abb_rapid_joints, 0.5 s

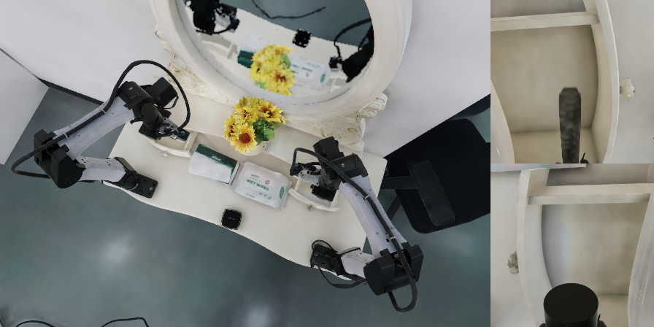R joints 39 88 72 -76 -1 -48, 195 -238 289, -3 0 -100, 100 -5 -3, 25. L joints -23 76 61 -77 2 71, 187 317 287, -3 -3 -100, -100 5 2, 8. Camera -33 -76 1238, 22 10 -97, 36 -93 -1
T_ROB_R: MoveAbsJ [38.8,87.5,71.7,-75.8,-0.8,-47.8], vmax, fine, tool0;
T_ROB_R: g_MoveTo 25.2;
T_ROB_L: MoveAbsJ [-22.6,75.6,61.3,-76.8,2.5,70.6], vmax, fine, tool0;
T_ROB_L: g_MoveTo 8.2;

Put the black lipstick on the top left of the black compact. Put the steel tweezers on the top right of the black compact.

T_ROB_R: MoveAbsJ [39.0,86.3,73.5,-76.3,-0.5,-48.0], vmax, fine, tool0;
T_ROB_R: g_MoveTo 0.0;
T_ROB_L: MoveAbsJ [-22.8,74.5,63.1,-77.5,1.8,70.3], vmax, fine, tool0;
T_ROB_L: g_MoveTo 0.0;
